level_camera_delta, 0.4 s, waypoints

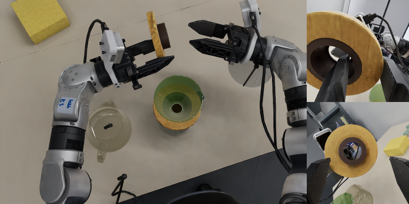R 78 702 325, -97 -15 19, 4 65 76, 73. L 22 689 289, 94 -14 32, 28 -24 -93, 33. Camera 925, 0 96 27, 100 0 0

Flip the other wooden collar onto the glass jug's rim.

R536522497510501450501 L474521482493504551467
